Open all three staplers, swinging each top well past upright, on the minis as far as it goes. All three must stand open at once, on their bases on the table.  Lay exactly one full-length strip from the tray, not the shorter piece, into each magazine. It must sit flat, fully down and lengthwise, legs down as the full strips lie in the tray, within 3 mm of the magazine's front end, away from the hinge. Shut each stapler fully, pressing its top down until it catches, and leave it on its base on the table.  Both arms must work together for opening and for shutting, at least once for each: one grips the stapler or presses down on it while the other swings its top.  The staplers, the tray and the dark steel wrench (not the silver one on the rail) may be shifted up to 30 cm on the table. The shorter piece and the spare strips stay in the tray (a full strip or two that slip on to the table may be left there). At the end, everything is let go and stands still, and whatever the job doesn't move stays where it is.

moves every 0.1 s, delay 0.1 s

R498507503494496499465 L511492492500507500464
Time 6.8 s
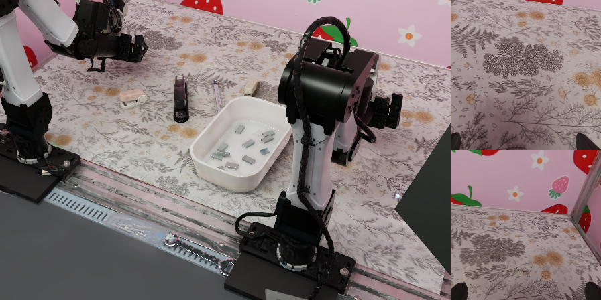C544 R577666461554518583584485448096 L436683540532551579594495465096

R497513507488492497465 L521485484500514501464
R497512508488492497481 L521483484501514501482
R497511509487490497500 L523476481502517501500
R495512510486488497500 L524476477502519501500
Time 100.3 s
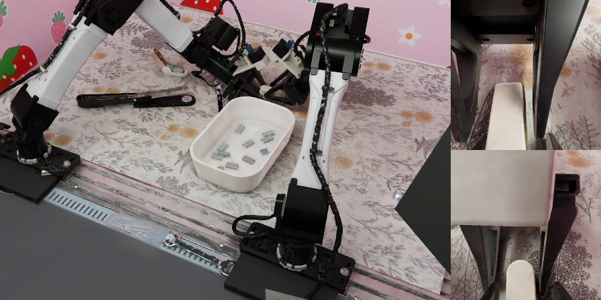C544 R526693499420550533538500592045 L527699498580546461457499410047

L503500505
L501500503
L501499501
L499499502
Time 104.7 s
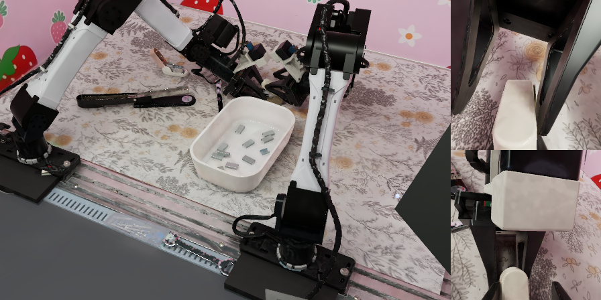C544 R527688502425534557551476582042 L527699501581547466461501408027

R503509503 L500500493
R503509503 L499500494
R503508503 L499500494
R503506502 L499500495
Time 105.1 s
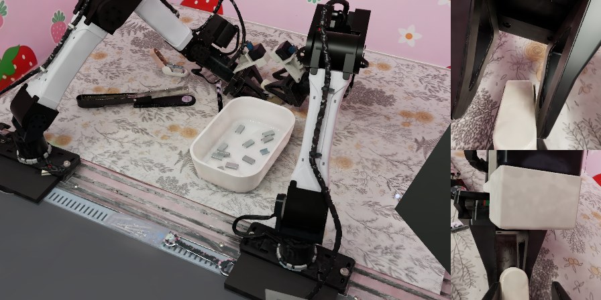C544 R527689502424534556551477583042 L527699501581547466461501408027

R503505502 L499500495
R503505501 L499500495
R504504501 L499500495
R504504501 L499500496
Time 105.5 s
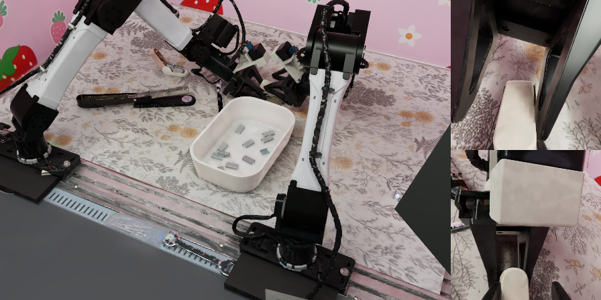C544 R526689502423533555550477584042 L527699502581547466461501408027

R503504501 L499500496
R503503501 L499500496
R503503501 L499500496
R503502501 L499500496
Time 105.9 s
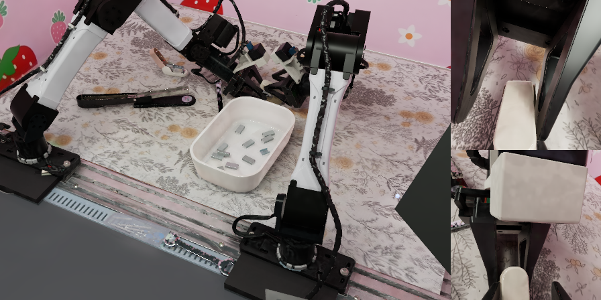C544 R526690502423533555550477584042 L527699502581547466461501408026

R503502501 L499500496
R503502501 L499500496
R504495500 L499500496
R505489499 L499500496
R507485499 L499500496
R509480499 L499500497
R511476498 L500500498
R513473498503501499500
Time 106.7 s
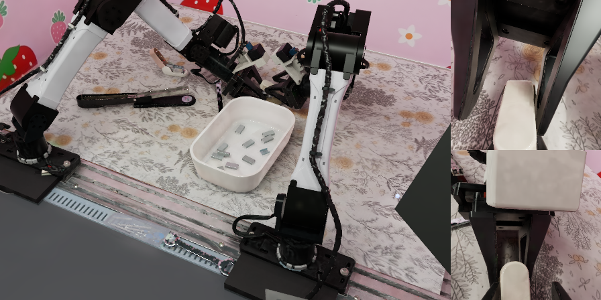C544 R527691501423535554550480584042 L526699501581547465460500408026

R515471498504501499500
R516468498505500499500
R517467499506499499500
R518466499507499500500
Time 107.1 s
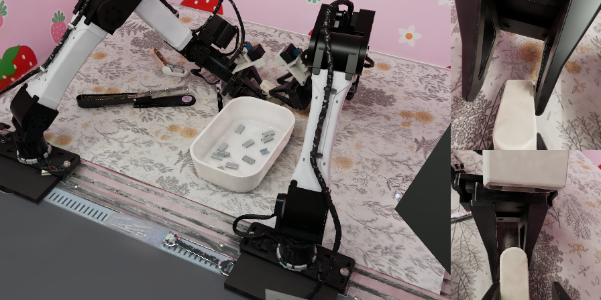C544 R530691500424537553551482584043 L526699500581546464459499409027

R519467499508500500500
R520467499508500500500
R519469499509500499500
R518470499509499499500
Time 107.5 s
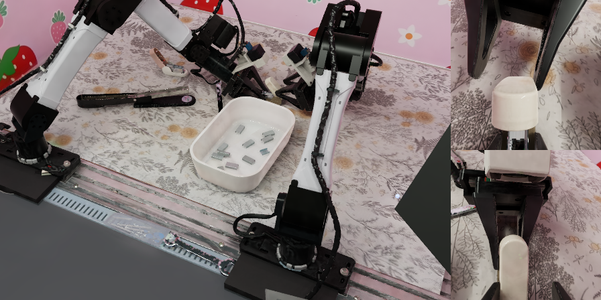C544 R534690498424537553551483584043 L526699500581546464459499409027

R517472500509499499500
R515473500508499500500
R512476500508498500500
R505481496506497502500 L501500502
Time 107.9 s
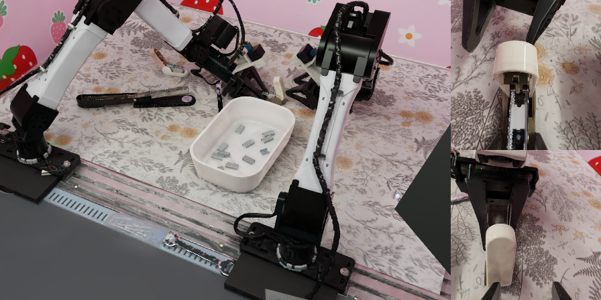C544 R541689498427538557553478582043 L526699499580546462458499409026

R494487492503495505500 L501500506
R491490490501495506500 L501500507502497500490
R489490491500495507500 L501500507502497500490
R489490491499495508500 L501500507502497500490
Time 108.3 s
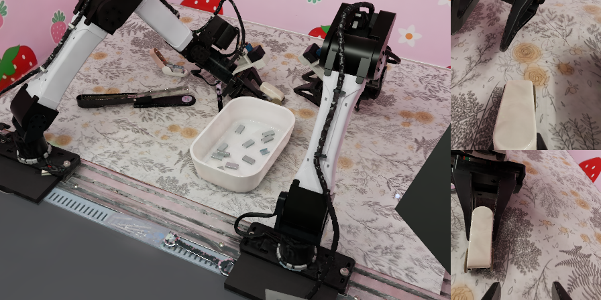C544 R544689499429539559552472581043 L526699499580546462458498409026

R487490491498495508500 L501500507502497500490
R487490491498495508500 L501500507502497500490
R491485488498495509500 L501500506
R495480484498496509500 L502500505
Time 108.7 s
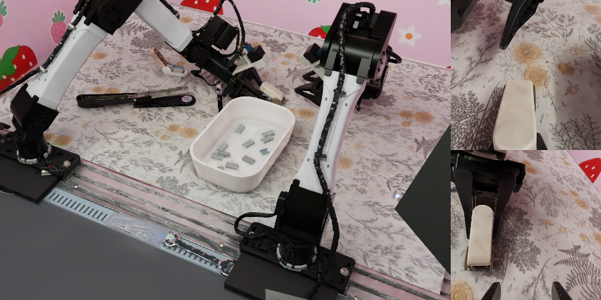C544 R545689498429539559551471581043 L526699499580546462458499409026

R498472483499496508500 L501500504
R498463483500496508500 L501500503
R496454485502495507500 L501500502
R495447486504495507500
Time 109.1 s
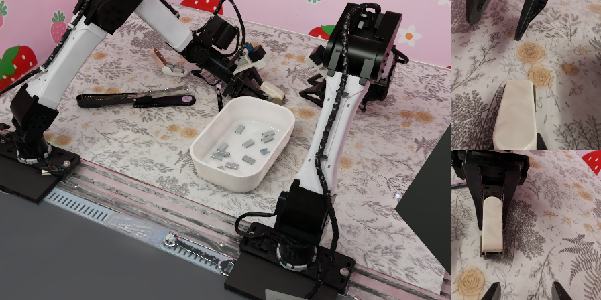C544 R548688495429541557552476582043 L526699499581546464459500409026

R492453489504495507500
R489463490504495508500
R486472491503496509500
R486475492502496509500
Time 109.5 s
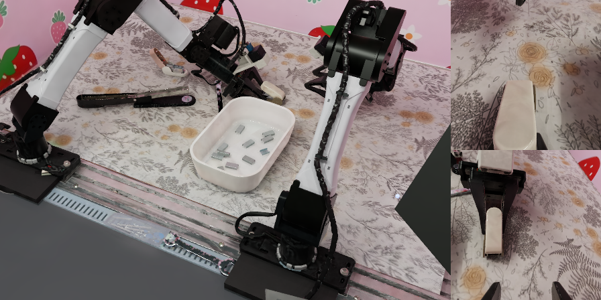C544 R550682494429541557551474582043 L527699500581547464460500408026

R486475493503496509500
R486475493503496509500
R488476494503496508500
R490483495502497507500
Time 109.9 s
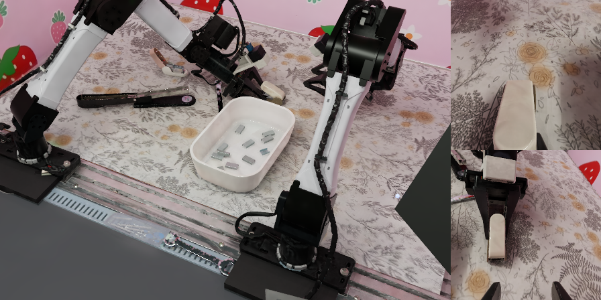C544 R549679493428539557551475582043 L527699500581547464460500408026

R492491496501498505500
R495498498500499503500
R497501498
hold
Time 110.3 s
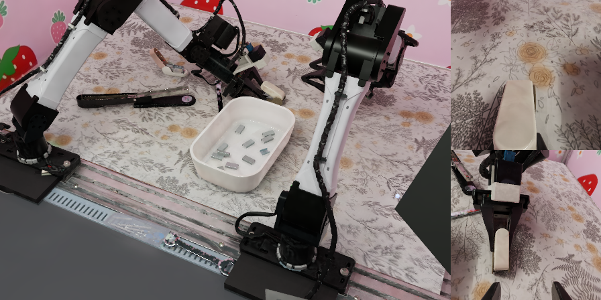C544 R547675492425534556551476583043 L527699500581547464460500408026

hold
hold
hold
hold
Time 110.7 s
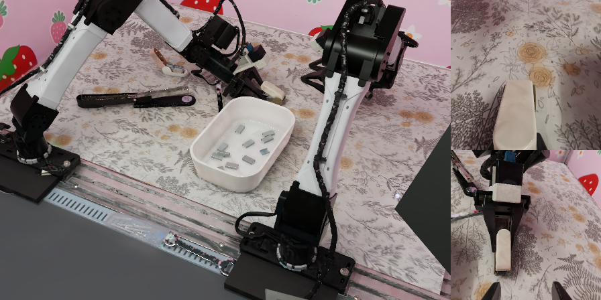C544 R547675492425534556551477583043 L527699500581547464460500408026

R488505506497497502500
R476510511493494504500
R467514514490492505500
R466520513488492506500
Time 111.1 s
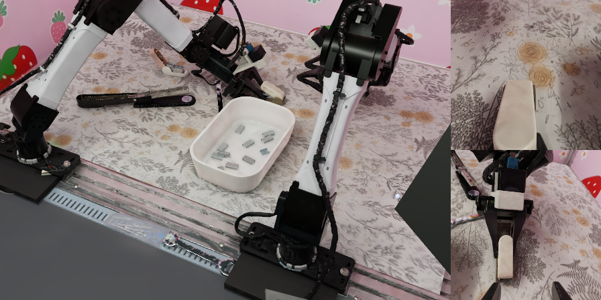C544 R543674494422534553548478585043 L527699500581547464460500408026

R472525508486494507500
R483524504487497506500
R488520504489498505500
R489517504491498504500
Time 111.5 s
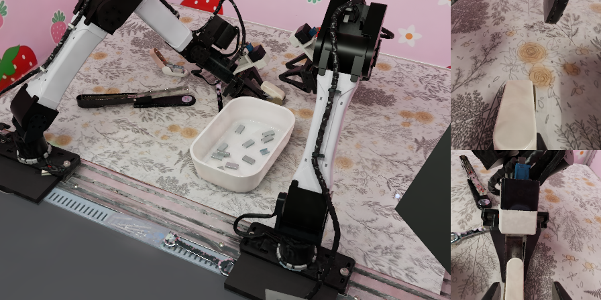C544 R534678497417535545543488589043 L527699500581547464460500408026

R488516504492497503500
R488517503492497503500
R491517502493498503500
R492517502493498503500
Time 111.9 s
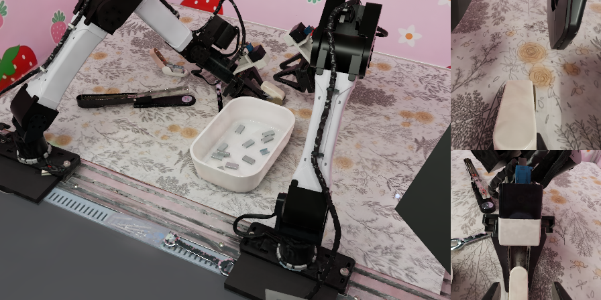C544 R530678498416535541541492591043 L527699500581547464460500409026

R493517502493498503500
R491517503493498503500
R491516502494498502500
R494515501495499502500
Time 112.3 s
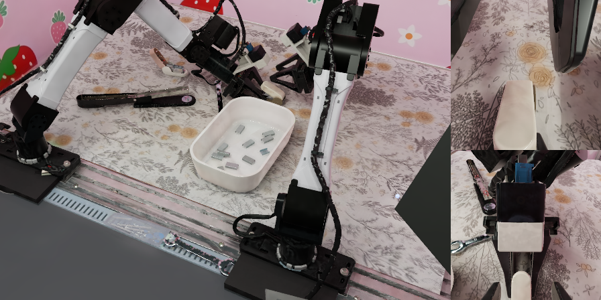C544 R528680498415535539540495592043 L527699500581547464460500409026

R497514501495499502500
R499514502496500502500
R500514502496500501500
R500514502496500501500
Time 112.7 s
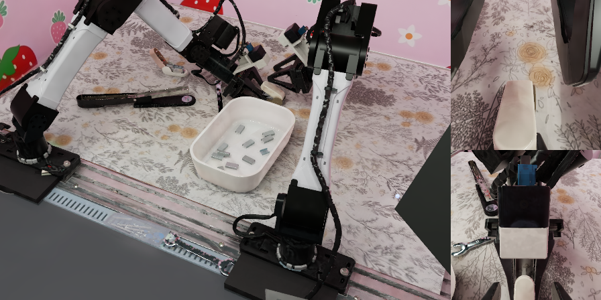C544 R527680498414535538539497592043 L527699500581547464460500409026

R500512501497499501500
R499507500
hold
hold
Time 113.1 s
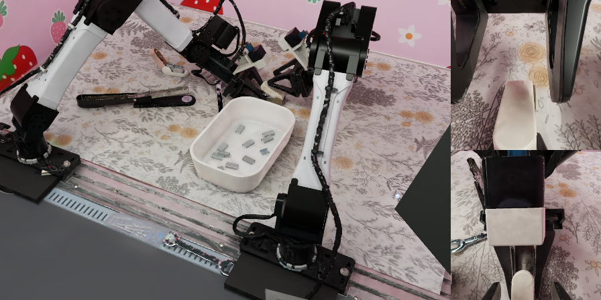C544 R528684499414535537539501592043 L527699500581547464460500409026

hold
hold
hold
hold
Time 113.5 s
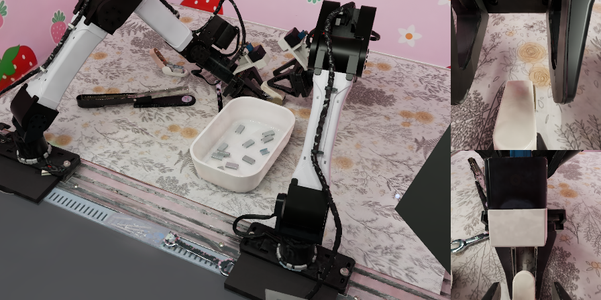C544 R527683499414535536539500592043 L527699500581547464460500409026

hold
R500508502505503497500
R499516504508506495500
R499516503507506495500
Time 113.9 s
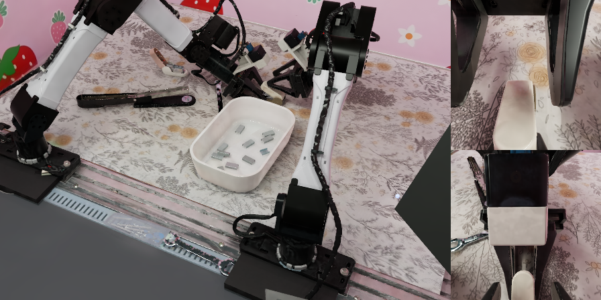C544 R527686498414535537539500592043 L527699500581547464460500409026

R501507507513508492500
R504499513518511489500
R505496511516510490500
R506494512515510491500
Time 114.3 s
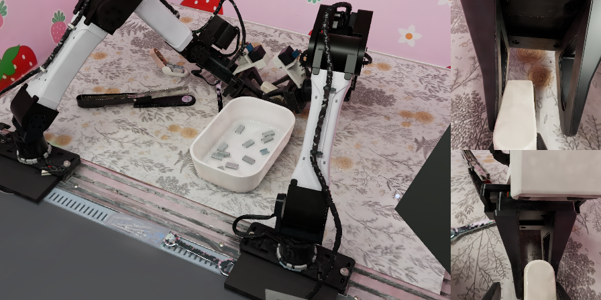C544 R525692496417534544544492590043 L526699499581546464459500409026

R505493510514511493500
R505492509511510493500
R506491509508508494500
R506491509505506495500 L500500502
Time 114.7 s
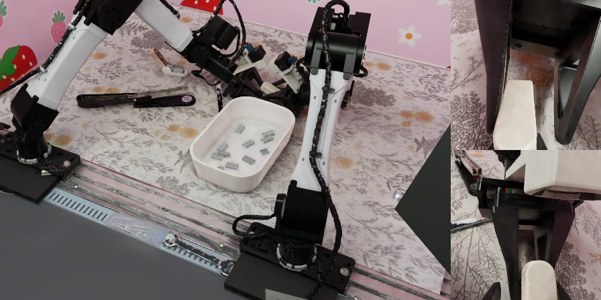C544 R524693496421533551548482586043 L527699499581546463459499409026

R506491507504505495500
R506492506503505496500
R506492505503505496500
R505492505503504496500
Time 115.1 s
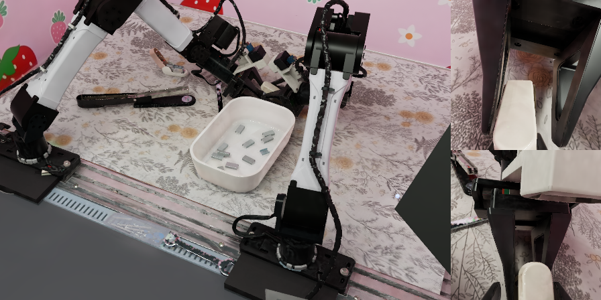C544 R525693497422533553549480585043 L527699499581547464459500409026

R504493504502503497500
R503497503
hold
R500502499
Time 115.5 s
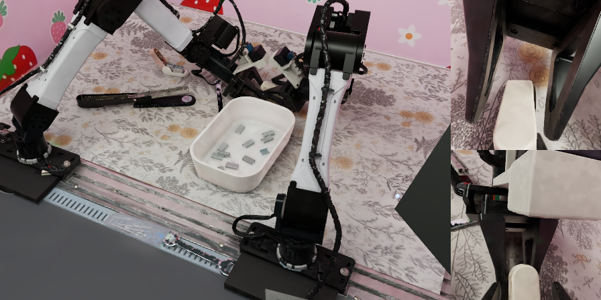C544 R526690499425534557551476583043 L527699500581547464460500408026

R500502499
R501501501
R502500504
R504500507
R505499510
R506500511
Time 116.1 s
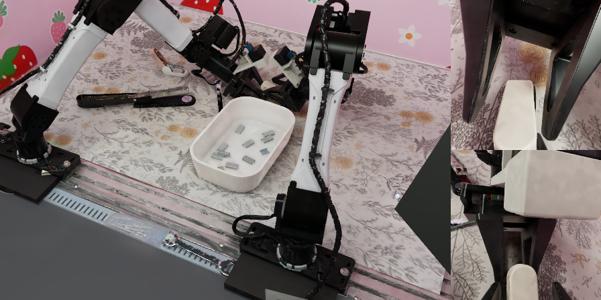C544 R526690500425534557551476582043 L527699500581547464460500408026

R505504508
R504506505 L499501497
R503508504 L499502496
R502508504 L499502496
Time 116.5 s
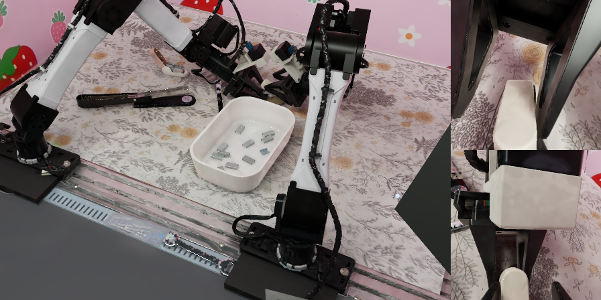C544 R527688501425534557551476582043 L527698501582546465460501408026

R502508504 L499502496
R502508504 L499502497
R502507503 L499501497
R502505502 L499501497
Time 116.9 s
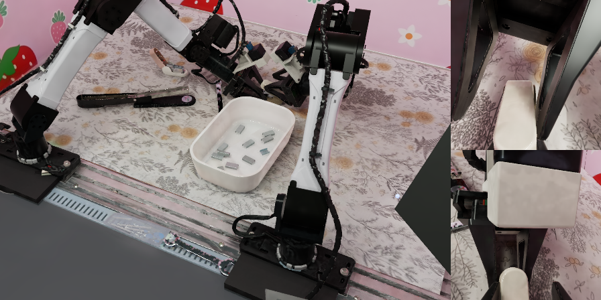C544 R526689502424534556551477583043 L527699501582547466461501408026

R503504501 L499500497
R503503501 L499500497
R503503501 L499500497
R503503501 L499500497
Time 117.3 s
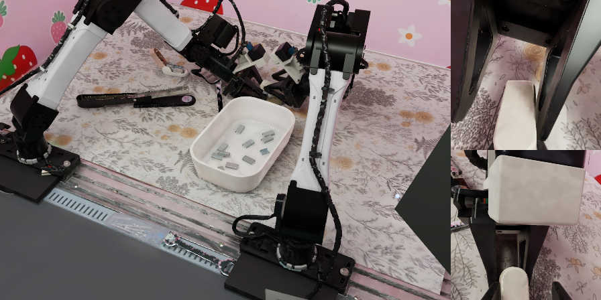C544 R526690502424534555550477583043 L527699501582547466461501408026

R503502501 L499500497
R503501501 L499500497
R503501501 L499500497
R502501501 L499500498
R502501501 L500500498
R502500501 L500500498
R502500501 L500500498
R502500501 L500500498
R502500501 L500500498
R502500501
R502500501
R503494500
R504488499
R506484499
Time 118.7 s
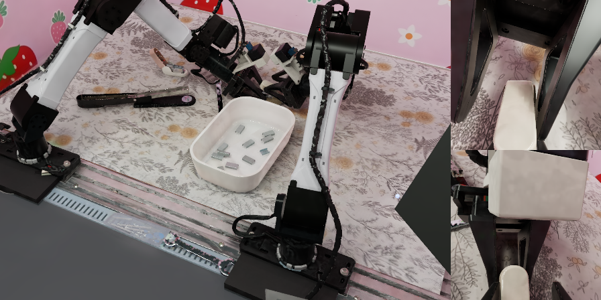C544 R526690502424534555550478584043 L526699501581547465461500408026

R508479499
R510475499503500499500
R511471499505499499500
R513469499506499499500
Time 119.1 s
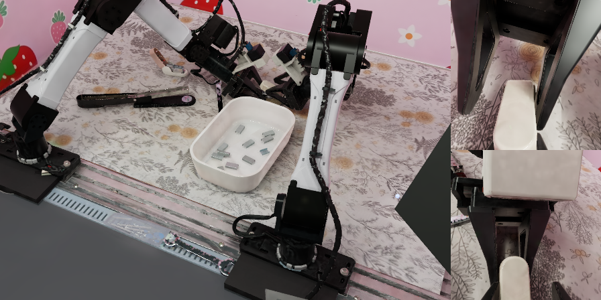C544 R528691500424537554551481584043 L526699500581546464460499408026

R514467499507499500500
R514467499507499500500
R515467499508499500500 L500501502
R515468499508498500500 L500501502
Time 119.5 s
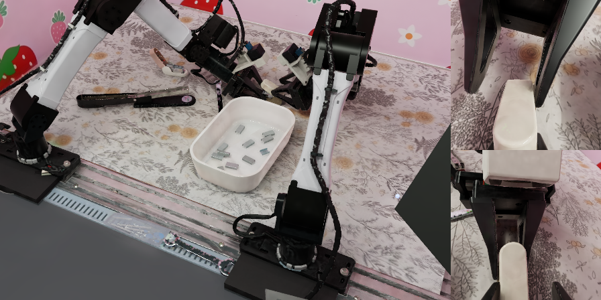C544 R531690499425538554552482584043 L526698500581546464459500409026

R514468499508498500500 L500501502
R514470498508498500500
R513472498508498501500
R512473498508498501500
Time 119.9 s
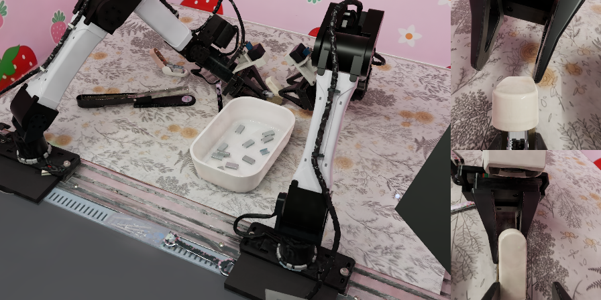C544 R536690498426539555552481583043 L526699500581546464460499408026

R507477496507497502500
R497483492504495504500 L501499505
R492486491502494505500 L501499506
R492488491502494506500 L501499506
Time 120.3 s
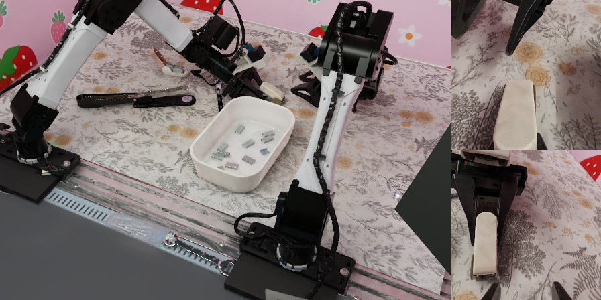C544 R543689498429539559553475581043 L526699499580546463459498409026

R492489491501494506500 L501499506
R490490491501494507500 L501500505
R487490492500494508500 L501499504
R485491492500494508500 L502499503
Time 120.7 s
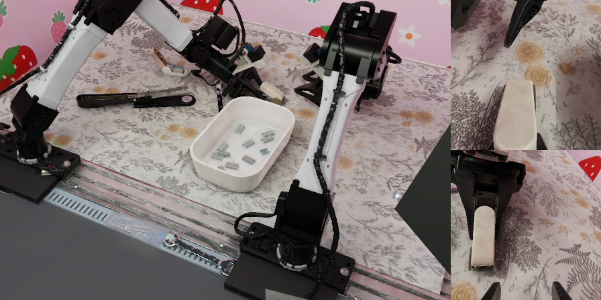C544 R545688498430539560552472580043 L526699499580546463459498409026

R485491492499494509500 L502499503
R489486489499495509500 L501499502
R492480485499495509500 L501500502
R495472483500495508500
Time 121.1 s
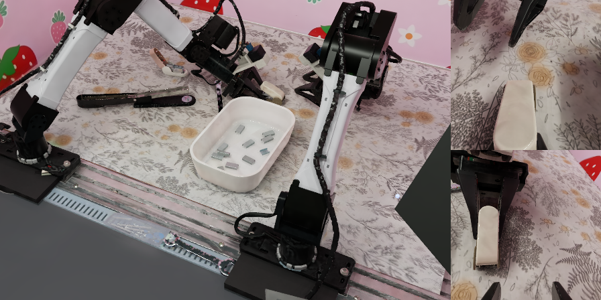C544 R545688497430540559552473581043 L526699500581547464459500409026

R496463484501495508500
R496454486503495508500
R494447488504494507500
R491454490504495508500
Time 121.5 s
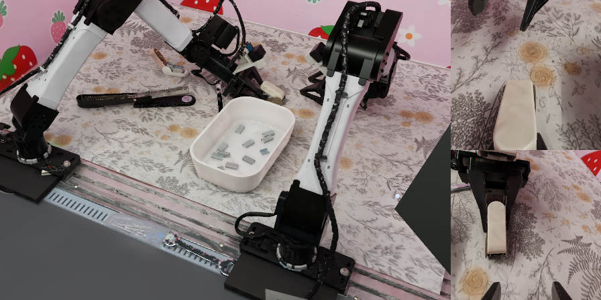C544 R548686494429541558552476582043 L527699500581547465460500408026

R488464491504495508500
R486474490503495509500
R486477492503495508500
R486477493503495508500
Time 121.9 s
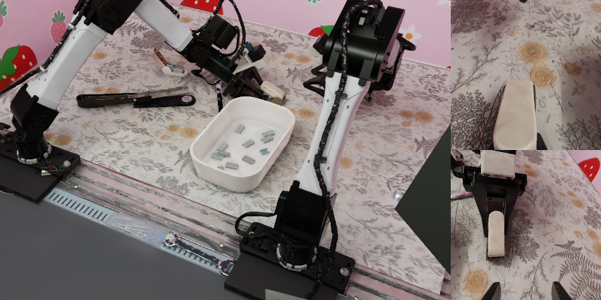C544 R549681494429541557552475582043 L527699500581547465460500408026

R487477494503496508500
R489478495504496507500
R491481497504497506500
R492489497502498505500
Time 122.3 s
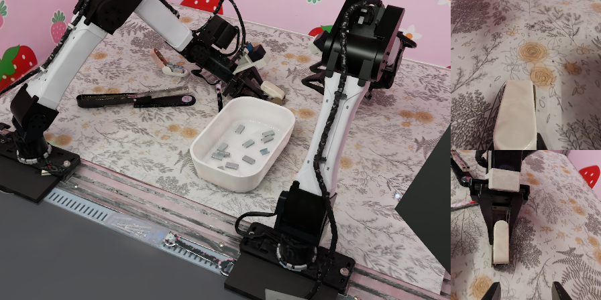C544 R547677493427537557551475582043 L527699500581547465460500408026

R495497498500499503500
R497502498
R499504498
R499504499
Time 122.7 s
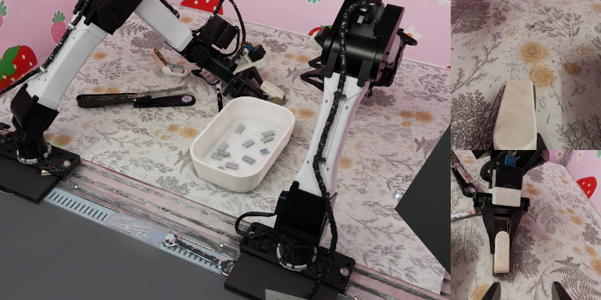C544 R546674492425534557551475582043 L527699500581547465460500408026

R500503500
hold
hold
hold
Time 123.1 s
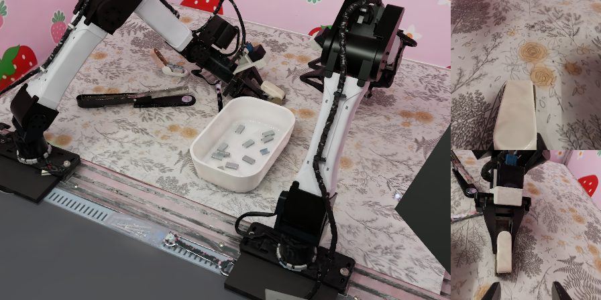C544 R546675492425534556551476583043 L527699500581547465460500408026

hold
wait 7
R488507504496497502500
R475512509492494505500
R467516512489492506500
